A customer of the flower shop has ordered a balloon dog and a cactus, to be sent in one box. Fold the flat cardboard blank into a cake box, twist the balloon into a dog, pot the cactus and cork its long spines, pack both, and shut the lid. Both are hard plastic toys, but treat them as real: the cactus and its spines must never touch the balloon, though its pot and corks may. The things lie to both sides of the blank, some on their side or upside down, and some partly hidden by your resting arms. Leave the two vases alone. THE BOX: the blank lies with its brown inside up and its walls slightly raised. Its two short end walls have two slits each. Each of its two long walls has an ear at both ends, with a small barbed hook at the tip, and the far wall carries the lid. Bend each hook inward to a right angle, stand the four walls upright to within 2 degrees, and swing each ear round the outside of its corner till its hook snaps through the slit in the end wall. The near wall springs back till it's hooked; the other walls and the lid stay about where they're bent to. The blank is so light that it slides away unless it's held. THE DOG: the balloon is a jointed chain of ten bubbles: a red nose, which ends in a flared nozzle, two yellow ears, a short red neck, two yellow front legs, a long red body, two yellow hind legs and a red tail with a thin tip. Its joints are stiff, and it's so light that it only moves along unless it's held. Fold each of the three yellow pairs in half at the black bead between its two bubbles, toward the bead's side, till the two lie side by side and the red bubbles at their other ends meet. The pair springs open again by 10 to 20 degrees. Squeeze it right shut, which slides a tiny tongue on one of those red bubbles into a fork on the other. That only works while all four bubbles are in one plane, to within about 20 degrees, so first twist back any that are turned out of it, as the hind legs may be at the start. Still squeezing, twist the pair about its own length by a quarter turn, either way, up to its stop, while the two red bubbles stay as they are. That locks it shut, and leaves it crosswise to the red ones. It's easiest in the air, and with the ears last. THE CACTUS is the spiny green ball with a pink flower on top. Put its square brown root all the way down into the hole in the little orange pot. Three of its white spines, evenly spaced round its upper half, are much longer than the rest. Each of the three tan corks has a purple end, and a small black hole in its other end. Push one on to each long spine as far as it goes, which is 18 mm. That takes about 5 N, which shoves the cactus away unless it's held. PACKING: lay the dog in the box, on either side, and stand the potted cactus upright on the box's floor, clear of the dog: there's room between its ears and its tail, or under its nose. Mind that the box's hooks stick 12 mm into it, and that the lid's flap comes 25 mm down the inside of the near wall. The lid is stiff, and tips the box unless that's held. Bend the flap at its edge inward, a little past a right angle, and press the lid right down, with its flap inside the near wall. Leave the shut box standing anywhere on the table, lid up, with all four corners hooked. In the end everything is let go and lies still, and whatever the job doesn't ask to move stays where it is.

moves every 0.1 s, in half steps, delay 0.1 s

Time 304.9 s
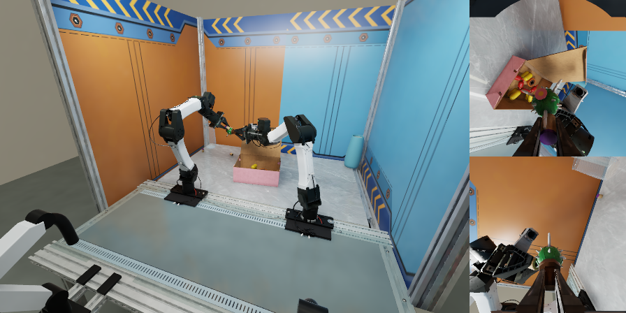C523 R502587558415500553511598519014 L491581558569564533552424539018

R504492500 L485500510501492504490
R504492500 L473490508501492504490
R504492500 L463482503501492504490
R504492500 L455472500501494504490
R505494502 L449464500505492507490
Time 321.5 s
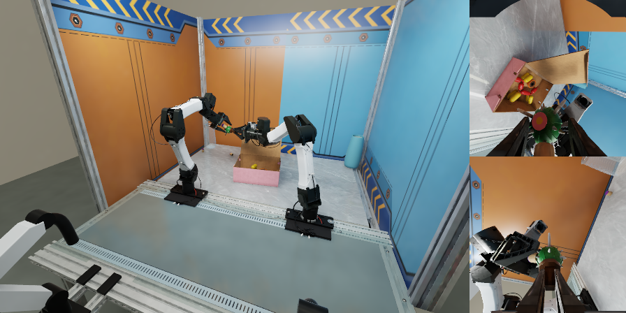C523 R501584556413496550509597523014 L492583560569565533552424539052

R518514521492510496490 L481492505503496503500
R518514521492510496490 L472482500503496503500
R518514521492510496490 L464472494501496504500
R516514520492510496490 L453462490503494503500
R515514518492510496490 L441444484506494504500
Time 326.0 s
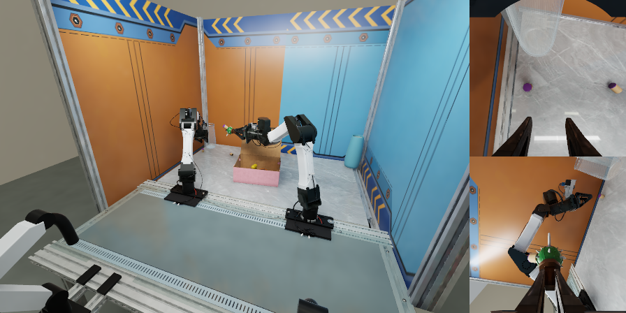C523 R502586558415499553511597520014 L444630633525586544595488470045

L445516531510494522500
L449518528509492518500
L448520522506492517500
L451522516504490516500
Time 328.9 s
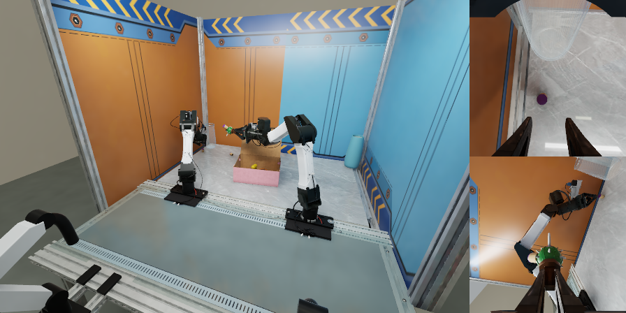C523 R502586558415499553511597520014 L439638639518585549595498468045

L479498501500494506500
L481500501500496504500
L481500501500496504500
L481500501500496504500
L481498501500496504500
L483498500500496504500
L485498501
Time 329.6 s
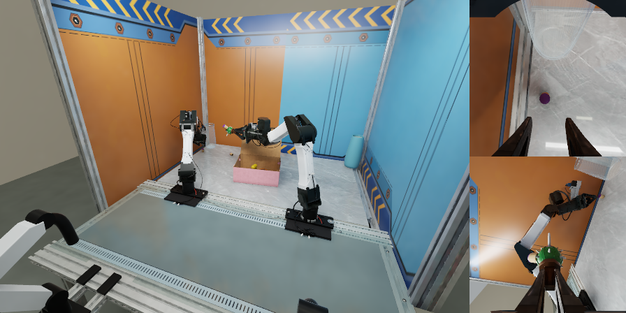C523 R502586558415499553511597520014 L438638639517585550595499469045

L487498500
L490498502
L490498502
L493518511
L495532521
L497540527
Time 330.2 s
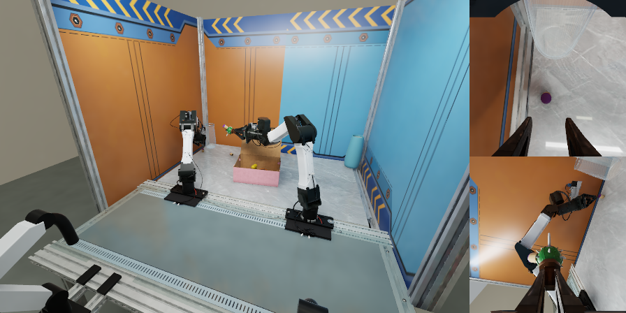C523 R502586558415499553511597520014 L437640639517586549595499469045

L499532530
L498508524506496504500
L497496527508496504500
L497492527510496503500
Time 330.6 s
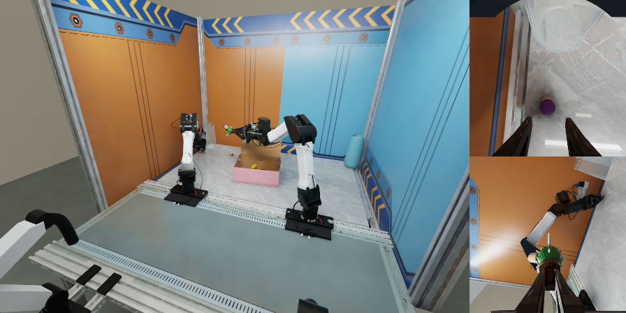C523 R502586558415499553511597520014 L437648640516587546595498470045

L500498528508498504500
L500504523505498502500
L502506523505496502500
L504504522505498502500
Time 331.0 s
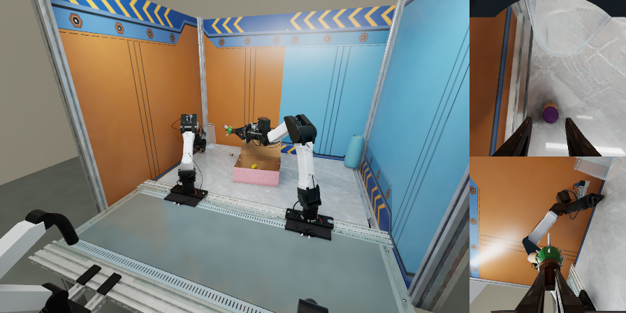C523 R502586558415499553511597520014 L437649642516587548595499470045

L504500522505498502500
L503496520505498502500
L500490517505496502500
L501488515505496502500
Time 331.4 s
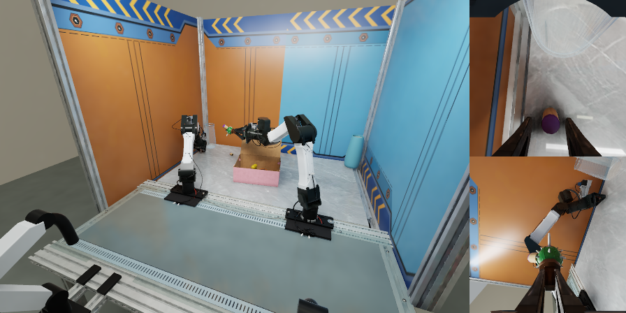C523 R502586558415499553511597520014 L437652643516587547595499470045

L501486515505496502500
L500486513505496502500
L500486513505498502500
L500486513505498502500
L500486513505498502500
L500486513505498502500
L500486513505498502500
L500488513
L501492508
L500498504
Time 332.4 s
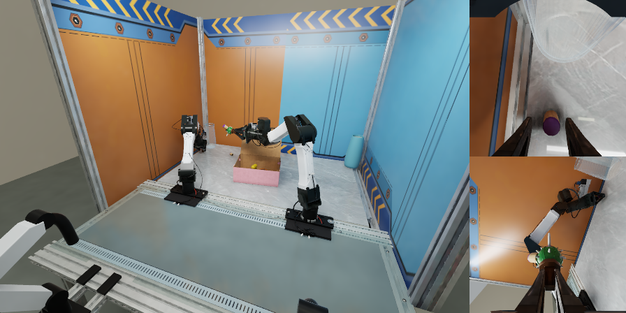C523 R502586558415499553511597520014 L437650645515586549595501470045

hold
hold
L498502501500498500460
L498502501500498500460
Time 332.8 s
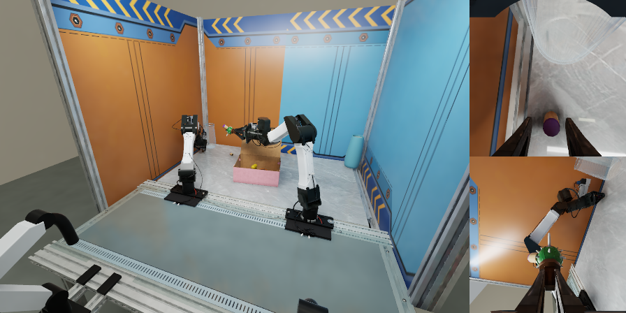C523 R502586558415499553511597520014 L437650645515585550595501470033

L498502501500498500479
L500502500500498500483
L499502498500498500483
L499502498500500500483
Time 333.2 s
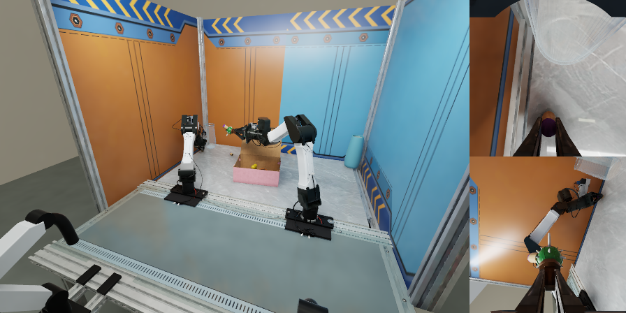C523 R502586558415499553511597520014 L437650645514585550596501471018

R497506503530502482490 L495462476
R496512506559502465490 L491420454
R493518511584504451490 L496388427497500499490
R492518514599504446490 L502350409
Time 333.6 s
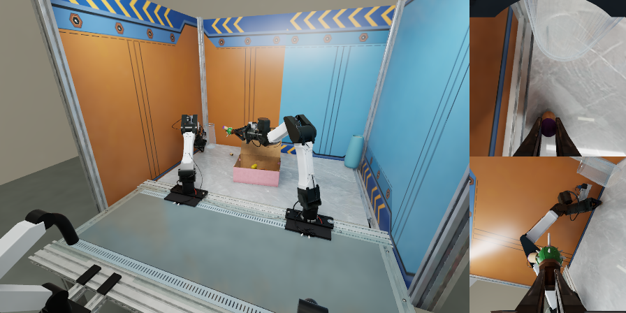C523 R502587558415500553520593532014 L437649643514586548596500471018

R492512512609504442490 L519340403502498493490
R492504512614504440490 L535354393500496487490
R491500510617502441490 L551386385491496482490
R488498509619502441490 L563408378485494476490
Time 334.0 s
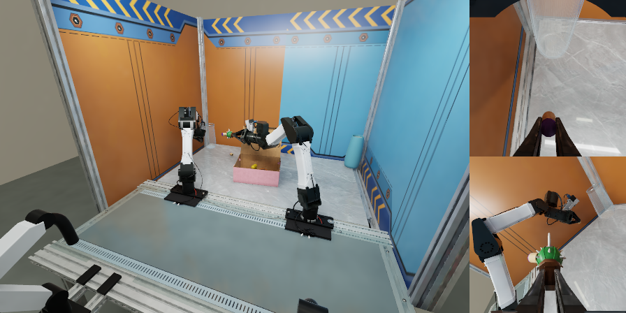C523 R501593561415500553542560568014 L439625631515584552596500473018

R488502509618502439490 L575414376483494472490
R488504507616502439490 L578412372484494470490
R490498502586502457490 L576406371484492470490
R493492498557500474490 L574406372484492470490
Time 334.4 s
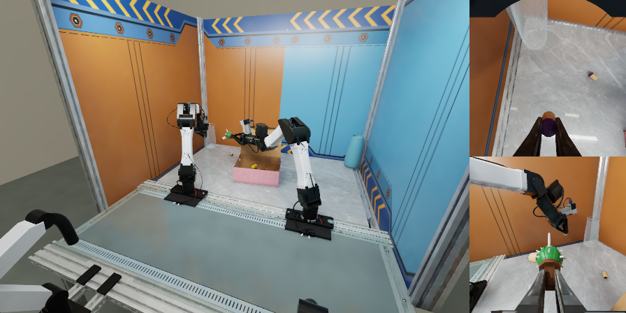C523 R500596563414498552551505586014 L449611616522585548596489476018

R494488496532500488490 L572408373484492470490
R497488497519498495490 L571416371482490468490
R497490497510498498490 L570418369480490469490
R497492497506498500490 L570418369480490469490
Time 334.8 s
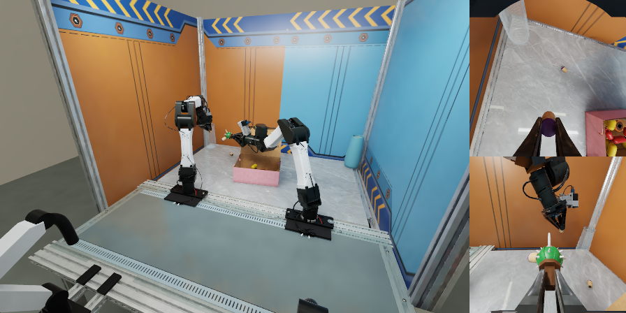C523 R500596563414497551551487585014 L460596601530583547595477480018

R497494497 L569414371481490471490
R497494497 L566404375482490470490
R497494497 L564398375484490470490
R497496497 L564402374484490470490
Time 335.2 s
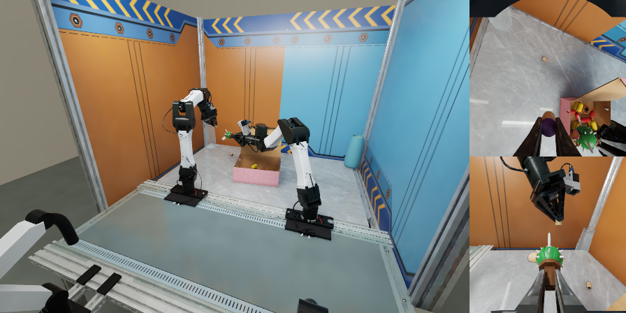C523 R500596563414496551551486585014 L470585588538582543593466484018

R497496497 L552456399485492478490
R497496497 L542510429486492486490
R497496497 L519532459488494492490
R497496497 L506528483492494495490
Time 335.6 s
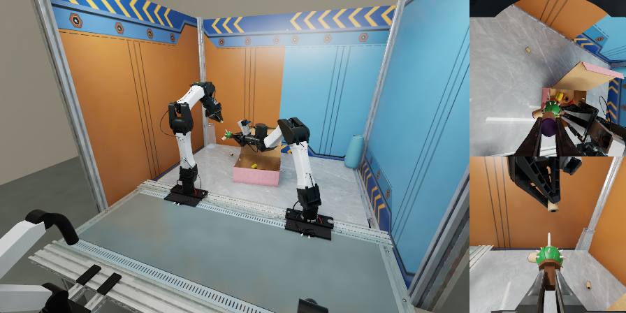C523 R500595563414496551551486585014 L481576572546579540588455489018

R499496496 L499504496500494496490
R499496496 L498496494
R499496496 L495498491
R499496496 L492498490
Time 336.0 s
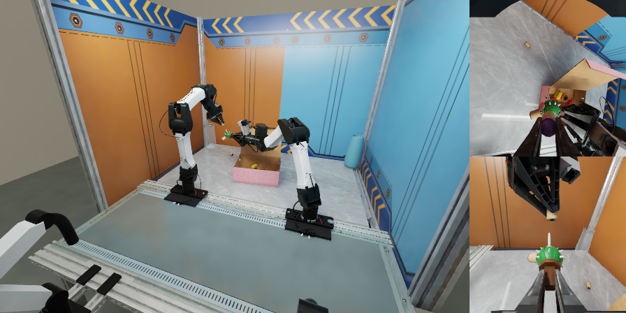C523 R500595563414496551551485585014 L482578572546580539588453492018

R499496496 L491498488
R499498496 L493496488
R499498496 L493498488
L493498488
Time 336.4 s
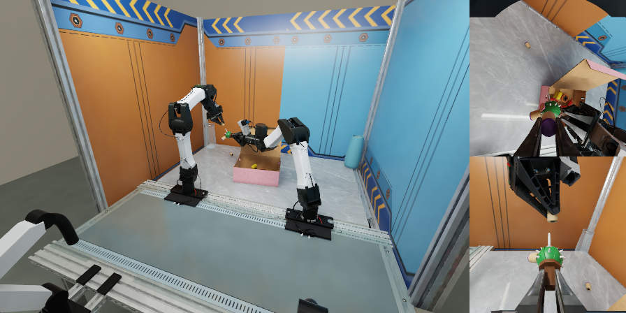C523 R500595563414495551551485585014 L482578572546580539588453492018

L493498488
L493498488
L493498488
L493498488
L493498488
L494496489
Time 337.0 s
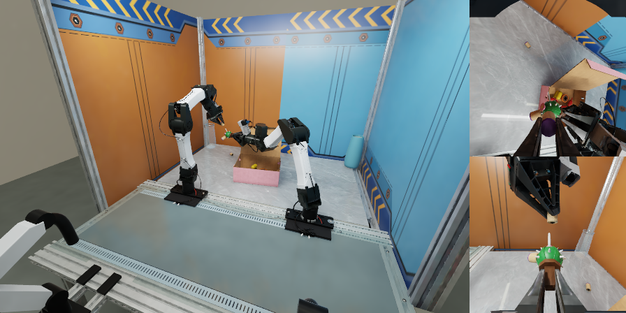C523 R499595563414495551551485585014 L482578572546580539588453492018

L495496493
hold
hold
hold
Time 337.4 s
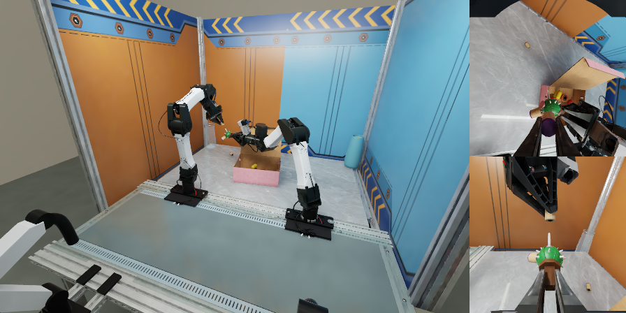C523 R499595563414495551551485585014 L482577571546579540588453491018

hold
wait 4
L507502495496502501490
L512502491495504504490
L515504488493504505490
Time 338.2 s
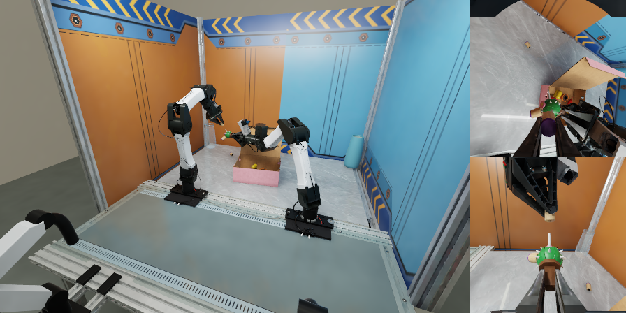C523 R499595563414495551551485585014 L482578571546579540588453492018

L511502489493502505490
L511506494
L510512498
L511518500
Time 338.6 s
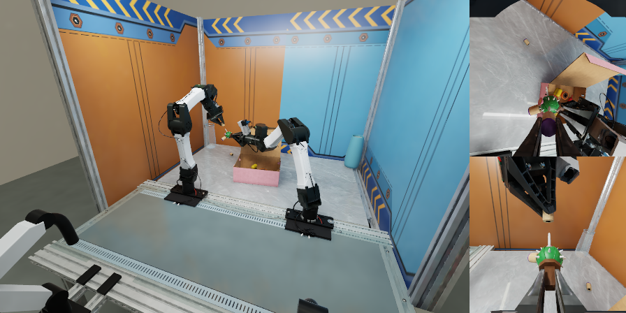C523 R499595563414495551551485585014 L483578569546580538588454491018

L509518501
L506512504
L504504505
L506504504
